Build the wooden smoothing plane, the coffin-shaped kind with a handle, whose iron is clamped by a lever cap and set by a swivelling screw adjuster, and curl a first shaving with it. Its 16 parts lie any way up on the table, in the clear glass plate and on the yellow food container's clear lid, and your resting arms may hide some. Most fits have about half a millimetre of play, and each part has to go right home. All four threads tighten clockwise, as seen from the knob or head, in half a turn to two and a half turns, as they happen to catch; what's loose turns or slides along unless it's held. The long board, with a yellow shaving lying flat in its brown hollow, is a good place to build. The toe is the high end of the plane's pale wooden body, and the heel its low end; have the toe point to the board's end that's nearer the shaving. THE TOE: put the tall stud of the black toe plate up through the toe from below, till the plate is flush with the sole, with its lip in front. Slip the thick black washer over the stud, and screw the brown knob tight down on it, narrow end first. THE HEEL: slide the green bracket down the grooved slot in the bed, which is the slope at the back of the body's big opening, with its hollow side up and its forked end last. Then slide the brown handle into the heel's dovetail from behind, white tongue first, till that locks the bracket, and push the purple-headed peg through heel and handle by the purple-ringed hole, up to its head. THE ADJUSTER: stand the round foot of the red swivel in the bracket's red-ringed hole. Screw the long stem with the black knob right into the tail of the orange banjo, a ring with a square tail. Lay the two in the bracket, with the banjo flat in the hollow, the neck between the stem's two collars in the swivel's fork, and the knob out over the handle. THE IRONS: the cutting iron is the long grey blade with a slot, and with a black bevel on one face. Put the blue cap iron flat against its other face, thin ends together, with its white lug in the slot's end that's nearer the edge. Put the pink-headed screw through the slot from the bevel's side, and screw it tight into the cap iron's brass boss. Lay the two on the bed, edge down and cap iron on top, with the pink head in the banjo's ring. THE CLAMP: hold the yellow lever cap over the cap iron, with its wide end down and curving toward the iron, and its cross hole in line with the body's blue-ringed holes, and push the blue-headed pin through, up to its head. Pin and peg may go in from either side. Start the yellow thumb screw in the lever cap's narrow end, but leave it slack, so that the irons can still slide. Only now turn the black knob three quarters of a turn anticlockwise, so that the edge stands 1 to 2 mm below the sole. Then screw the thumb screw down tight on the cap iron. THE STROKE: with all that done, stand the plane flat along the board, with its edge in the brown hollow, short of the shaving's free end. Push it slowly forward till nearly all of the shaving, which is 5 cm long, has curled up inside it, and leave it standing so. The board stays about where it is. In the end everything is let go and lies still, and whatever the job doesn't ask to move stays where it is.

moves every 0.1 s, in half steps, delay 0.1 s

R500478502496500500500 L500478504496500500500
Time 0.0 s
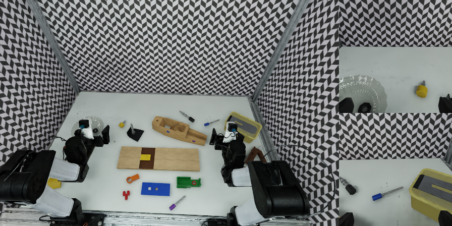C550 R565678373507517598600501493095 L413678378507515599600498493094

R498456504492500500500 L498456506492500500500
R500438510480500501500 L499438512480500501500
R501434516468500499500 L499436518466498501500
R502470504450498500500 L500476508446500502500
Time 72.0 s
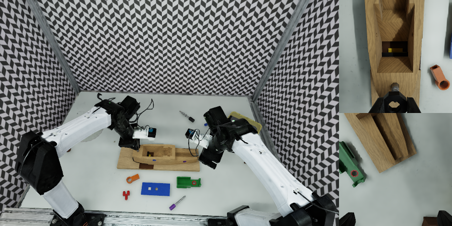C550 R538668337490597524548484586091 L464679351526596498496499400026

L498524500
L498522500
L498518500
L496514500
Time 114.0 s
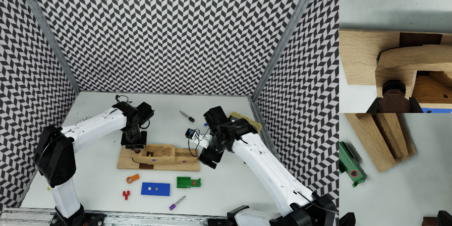C550 R538668337490597524548484586091 L462685350500600499598500483030

L500504502502598500490
L500504502502578500490
L500504502502568500490
L502504500502562498490
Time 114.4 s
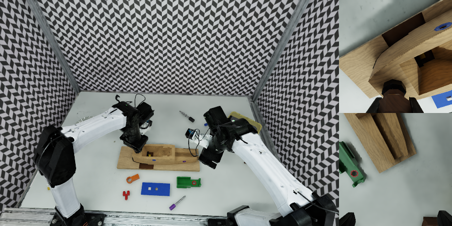C550 R538668337490597524548484586091 L462685350499600499582500442030

L502504500500560498490
L502504500500558498490
L502504500500558498490
L504504500500556498490
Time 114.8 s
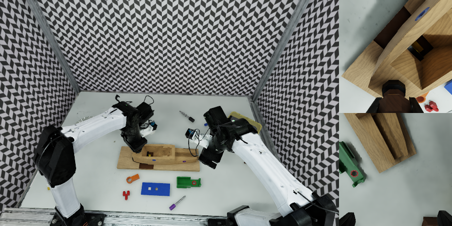C550 R538668337490597524548484586091 L462685350499600499562500422030

L504504500500556498490
L504504500500556498490
L504504500500558498490
L504504498500558498490
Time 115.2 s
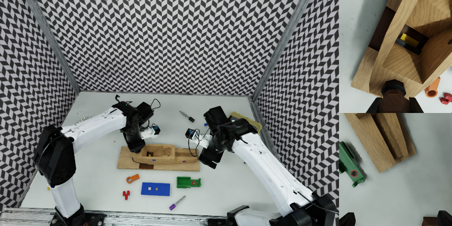C550 R538668337490597524548484586091 L462685350498600499539500408030

L504504498500558498490
L504504498500556498490
L504504498500556498490
L506504498500558498490
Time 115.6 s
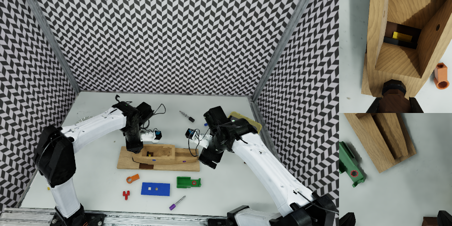C550 R538668337490597524548484586091 L462685351498600500514500401030

L506502498498558498490
L506502496498558498490
L506502496498558498490
L506502498500558498490
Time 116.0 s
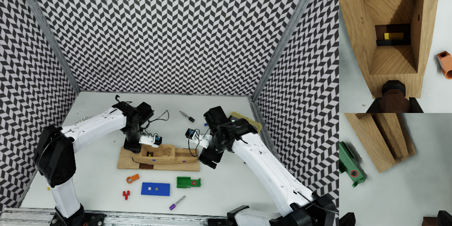C550 R538668337490597524548484586091 L462685351498600500486500401030

L506502498500558498490
L506502498498558498490
L504502496498558498490
L506502496498558498490
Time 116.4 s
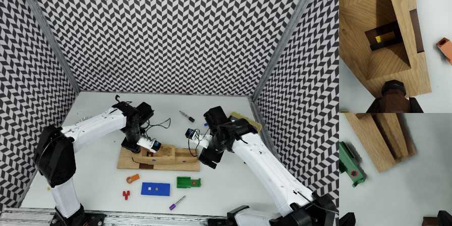C550 R538668337490597524548484586091 L462685351498600501460500408030

L506502498500558496490
L506502498500558496490
L506502496498558498490
L504502496498558498490
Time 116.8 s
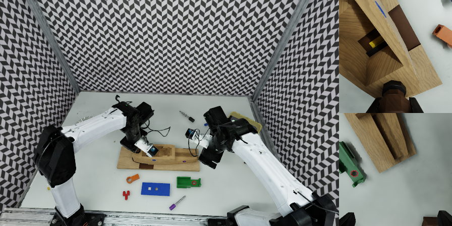C550 R538668337490597524548484586091 L463685351498600501437500422030

L504502496498558498490
L504502496498558498490
L504502496498556498490
L504502494498542498490
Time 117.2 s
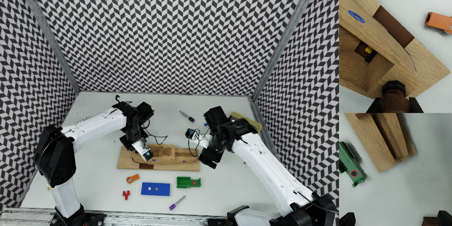C550 R538668337490597524548484586091 L463685351498600502418499442030

L504502494498526498490
L504502494498514498490
L504502494498508498490
L504502494
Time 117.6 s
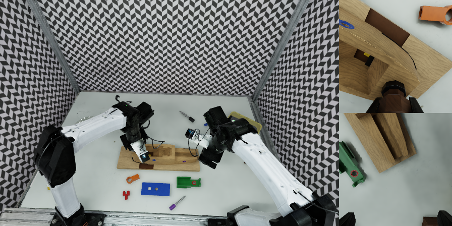C550 R538668337490597524548484586091 L463685351498600502413499451030

L504502494
L502500494
L502500494
L502500494
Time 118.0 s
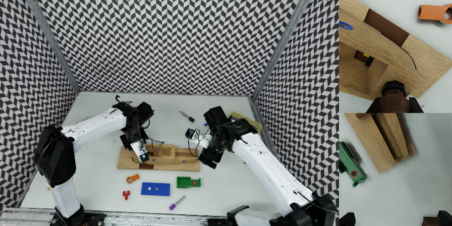C550 R538668337490597524548484586091 L463685351498600502412499452030

L502500494
L502500494
L502500494
L502500496
L500500496
L500500496
L502500496
L502500496
L502500496
L500500496
L500500496
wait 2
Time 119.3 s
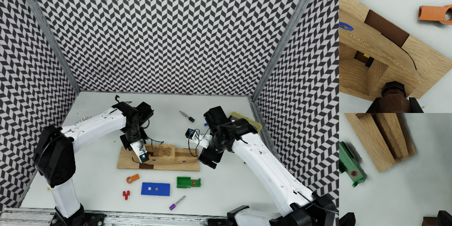C550 R538668337490597524548484586091 L463685351499600502412500452030

hold
L500500498498500500514
L500500498498500500513
L500500498498500500511
L498500504
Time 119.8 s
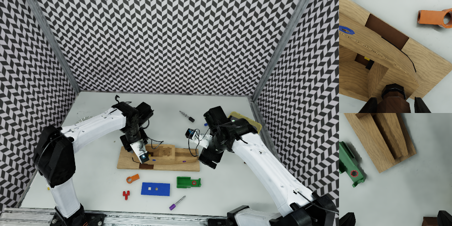C550 R538668337490597524548484586091 L463685349500600499412500452042

L496500506
L496500508
L498498506
L502494506
L502494506504454502500
L502494506504410502500
L502494508504374502500
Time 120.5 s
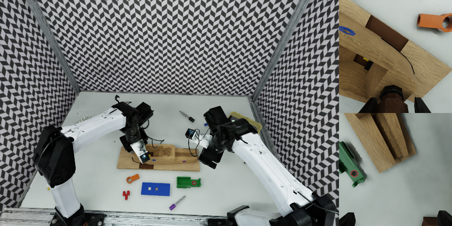C550 R538668337490597524548484586091 L463685349500600499421499439042

L502494508504354502500
L502496508504344502500
L504496508504340500500
L504496510504338500500
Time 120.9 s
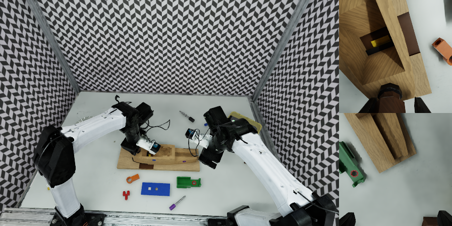C550 R538668337490597524548484586091 L463685349500600498479498402042

L504496510504336500500
L504494510504336500500
L504496510504336500500
L504496510504334500500
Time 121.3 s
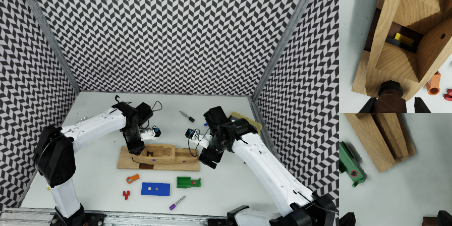C550 R538668337490597524548484586091 L462685350500600498554498416042

L504494510504334500500
L504496510504334500500
L504494510504334500500
L506496510504334500500
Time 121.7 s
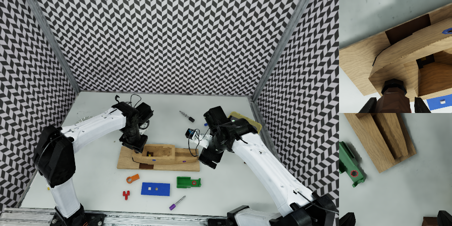C550 R538668337490597524548484586091 L462685349500600497598499478042

L506494510504334500500
L507496512504334500500
L507496512504336500500
L505496512504336502500
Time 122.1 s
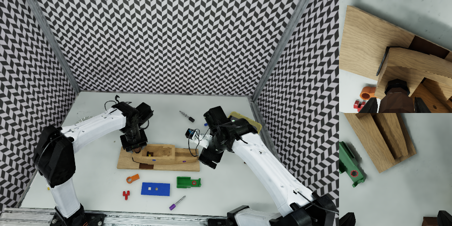C550 R538668337490597524548484586091 L462685349501600497584501554042

L505494512506336502500
L505496512506380502500
L505494512506424502500
L504496510506460502500
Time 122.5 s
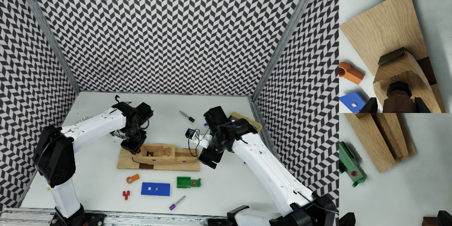C550 R538668337490597524548484586091 L462685348501600498536502593042

L504496510506480502500
L502494510506490502500
L502494510506494502500
L502496510506498502500
